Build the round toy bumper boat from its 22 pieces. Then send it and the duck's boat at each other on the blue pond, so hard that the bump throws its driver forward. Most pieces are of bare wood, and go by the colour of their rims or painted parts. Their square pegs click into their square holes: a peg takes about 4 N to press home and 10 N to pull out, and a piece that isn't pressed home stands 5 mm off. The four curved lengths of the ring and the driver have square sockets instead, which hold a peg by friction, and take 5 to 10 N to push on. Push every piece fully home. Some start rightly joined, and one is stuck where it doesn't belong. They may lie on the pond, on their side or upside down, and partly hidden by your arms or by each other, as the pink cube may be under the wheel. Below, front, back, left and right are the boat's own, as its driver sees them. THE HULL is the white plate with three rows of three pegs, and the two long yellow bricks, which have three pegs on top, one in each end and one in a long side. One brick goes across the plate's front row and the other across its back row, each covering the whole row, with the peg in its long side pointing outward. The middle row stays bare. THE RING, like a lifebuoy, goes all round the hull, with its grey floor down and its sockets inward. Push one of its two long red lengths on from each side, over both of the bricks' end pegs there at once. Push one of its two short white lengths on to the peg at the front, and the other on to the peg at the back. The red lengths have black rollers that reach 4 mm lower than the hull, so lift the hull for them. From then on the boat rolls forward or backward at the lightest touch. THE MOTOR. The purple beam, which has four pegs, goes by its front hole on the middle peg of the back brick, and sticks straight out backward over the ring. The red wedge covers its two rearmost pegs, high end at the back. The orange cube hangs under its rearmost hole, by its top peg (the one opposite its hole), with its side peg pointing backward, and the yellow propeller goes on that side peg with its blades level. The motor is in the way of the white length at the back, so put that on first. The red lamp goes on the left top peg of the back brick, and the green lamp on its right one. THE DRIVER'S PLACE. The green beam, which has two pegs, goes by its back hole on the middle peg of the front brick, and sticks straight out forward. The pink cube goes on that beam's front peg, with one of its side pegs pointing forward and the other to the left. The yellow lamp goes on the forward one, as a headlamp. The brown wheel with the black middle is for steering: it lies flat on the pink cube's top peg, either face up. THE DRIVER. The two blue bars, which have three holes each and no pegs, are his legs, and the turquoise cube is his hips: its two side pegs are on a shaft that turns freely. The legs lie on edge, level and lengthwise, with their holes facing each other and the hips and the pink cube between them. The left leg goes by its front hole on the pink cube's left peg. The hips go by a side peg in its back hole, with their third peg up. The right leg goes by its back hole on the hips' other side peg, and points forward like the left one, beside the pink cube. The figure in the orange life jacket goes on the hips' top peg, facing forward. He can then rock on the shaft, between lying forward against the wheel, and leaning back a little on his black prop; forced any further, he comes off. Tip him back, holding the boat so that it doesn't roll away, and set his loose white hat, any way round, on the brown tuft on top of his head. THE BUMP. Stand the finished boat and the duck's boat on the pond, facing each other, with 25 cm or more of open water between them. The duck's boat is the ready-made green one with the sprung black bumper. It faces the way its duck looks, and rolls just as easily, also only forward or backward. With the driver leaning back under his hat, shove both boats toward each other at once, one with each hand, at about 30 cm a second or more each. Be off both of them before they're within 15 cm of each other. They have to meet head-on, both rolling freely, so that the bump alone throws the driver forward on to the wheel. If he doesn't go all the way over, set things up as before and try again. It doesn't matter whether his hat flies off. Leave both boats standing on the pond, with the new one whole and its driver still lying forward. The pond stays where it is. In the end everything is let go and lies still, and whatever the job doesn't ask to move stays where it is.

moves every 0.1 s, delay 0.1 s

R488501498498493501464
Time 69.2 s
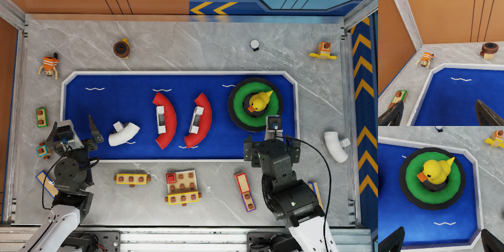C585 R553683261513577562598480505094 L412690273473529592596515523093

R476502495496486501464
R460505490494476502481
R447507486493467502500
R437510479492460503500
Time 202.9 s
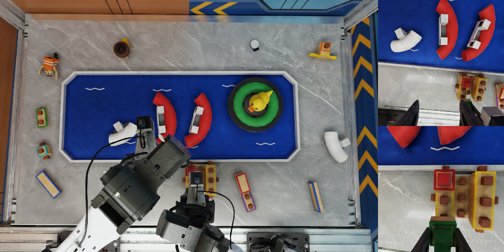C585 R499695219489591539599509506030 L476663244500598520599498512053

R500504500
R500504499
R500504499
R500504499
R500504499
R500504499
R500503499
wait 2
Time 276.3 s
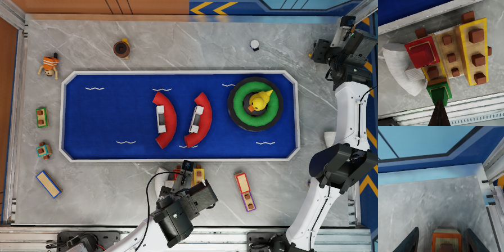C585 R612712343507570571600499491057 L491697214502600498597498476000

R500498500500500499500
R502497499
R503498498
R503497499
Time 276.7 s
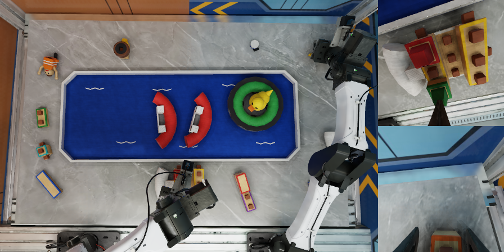C585 R612713343507571571600499491057 L491697214502600498597498476000

R504496499
R504493500
R504493500
R504493500
R504493500
R504493500
R504493500
R503494500
R503494500
R503494500
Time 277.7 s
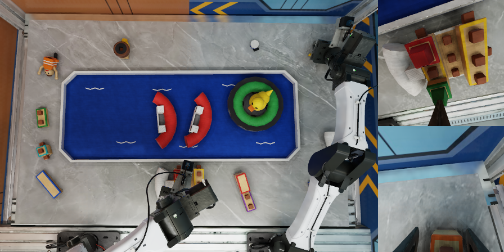C585 R612714343507571570600499491057 L491697214502600498597498476000

R503492500
R503492500
R503492500
R502492499
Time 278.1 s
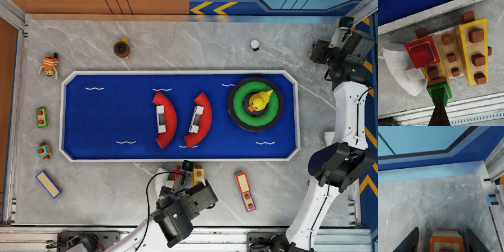C585 R612714343507571571600499491057 L491697214502600498597498476000

R502492499
R502492499
R502492499
R502492499
R502492499
R502492499
R502492499
R502492499
R505488498
R508484498501501499500
R507484498
R504484499
R503487500
R501489500
R499491500
R499491500
R500491500
R502491499
R502491499
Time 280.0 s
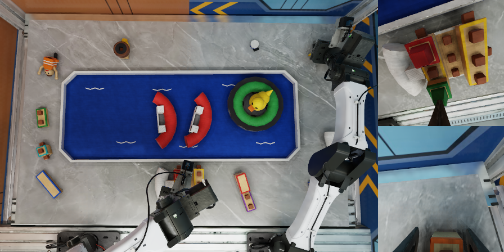C585 R612714343507570571600499491057 L491697214502600498597498476000

R502491499
R501491499
R501491499
R502491499
R502491499
R502491499
R501491499
R501491499
R501491499
R501492499
R501491499
R501491499
R501492500
R501492500
R501492500
R501491500
R501492500
R500492500
R500492500
R500492500
R501491500
R501492500
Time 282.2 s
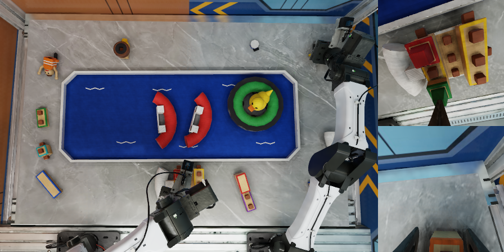C585 R612714343507570571600499491057 L491697214502600498597498476000

R501492501
R501492501
R501492501500500500460
R501492501500500500460
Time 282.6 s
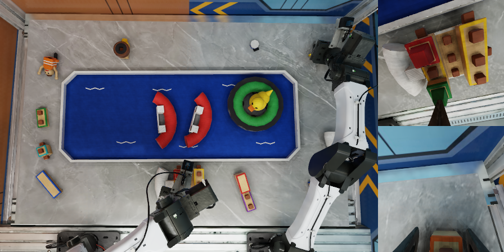C585 R612714343507571570600499491048 L491697214502600498597498476000

R500492501501500500461
R500495502501500500470
R500497501501500500470
R501496501501500500470
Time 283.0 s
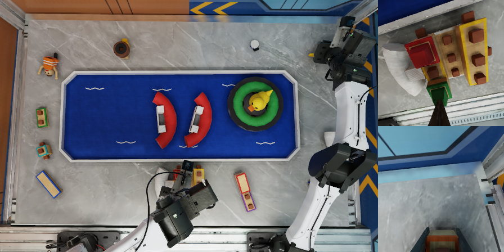C585 R612713343508571570600498491031 L491697214502600498597498476000

R501496502
R500495502
R500495502
R500495502
R501495502
R501495502
R500495502
R500495502
R500495502
R501495502
R500495502
R500495502
R500495502
R501495502
R501495502
R500495502
R500495502
R500495502
R500495502
R500496502
R500495502
R501495502
R500495502
R500495502
R500495502
R495482502501499501490 L500490502500501499500
R490468502502498502490 L501479504501501497500
R475457500501497506490 L509473515506507489500
R460454497500496511490 L518468526511513481500
R438457491497494518490 L527466538519520473540
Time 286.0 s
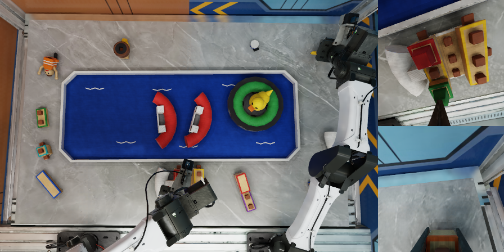C585 R610706342506571570600501491031 L491696217505600499596495472000

R423460486495493522490 L533464544526525467540
R417464480493493525490 L533465546533528466536
R417468475491493527490 L534464549537528467511
R419476469488494527490 L532459549541527469505
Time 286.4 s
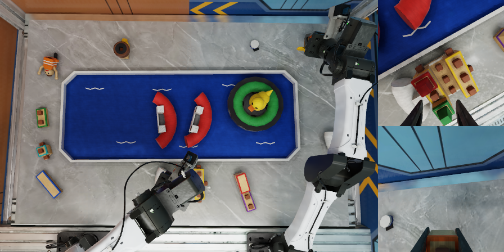C585 R590694340490573568599517497031 L493694226526596513586483452046

R422480466486495528490 L531453549544525470500
R423484460483495527490 L526447545547523472500
R422483458482495527490 L522442542549522474500
R423483453480496527490 L516438537551519476500
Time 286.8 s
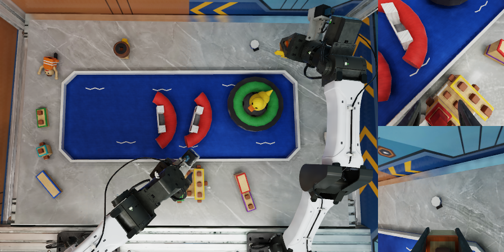C585 R564685330467575557591541499031 L495694238551579535568489428048

R424483450478496527490 L511436533552517478500
R427485445476496526490 L505435527553515480500
R429487443474497525490 L501433522553513481500
R432490438471497524490 L497433516551510483500
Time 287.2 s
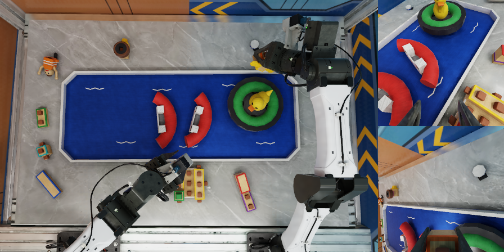C585 R542680316448575541580560492031 L491692245564557553557512419048

R434490436470498523490 L495434511550509484500
R437491433468498522490 L497440508543507486500
R440492431466498521490 L499447506537505487500
R444493429464499519490 L509448509530504488500
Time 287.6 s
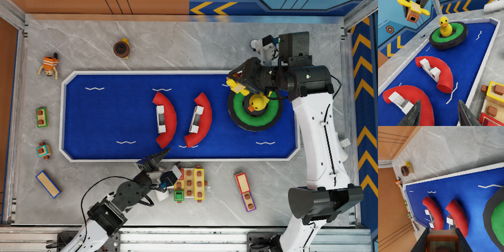C585 R523678298433572519568569476031 L487689247569535563553535423048

R446495427461499518490 L516451512523503489500
R451497425459500515490 L515455510517502490500
R455497425458500514490 L512458507513502490500
R463498430460501511490 L509459506511502490500
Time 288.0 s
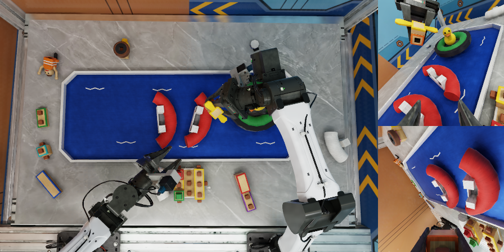C585 R507679277425565494560565453031 L488687248571527565552541426048

R469497436463501509490 L509462505510502491500
R478496450470502507490 L508463505509501491500
R483495461475502506490 L509464504509502491500
R491495478484502504490 L508464505509502491500
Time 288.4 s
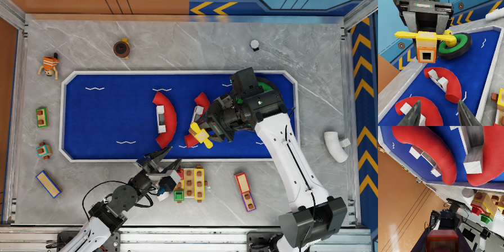C585 R499680262422558477557552436031 L488687248571526565553542426048

R496495490490501503490 L508464505509501491500
R499495495494501503490 L509465504509502492500
R499496495494501503490 L509465504509502492500
R498496494494500503490 L508465505509501492500
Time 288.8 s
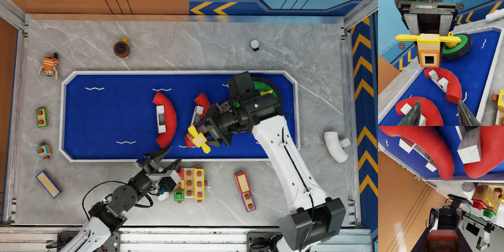C585 R499680261421556476556550434031 L488686249571526565553542426048

R498496494494500503490 L508465504509502492500
R498496494495500503490 L508465504509502492500
R498496494495500503490 L508465505509501492500
R498496494495500503490 L509465504509502492500
R498496494495500503490 L508465504509502492500
R498496494495500503490 L508465505509501492500
R498497494495500502490 L508465504509502492500
R499498495495500501490 L508465504508502492500
R500500496496500500490 L508465505509501492500
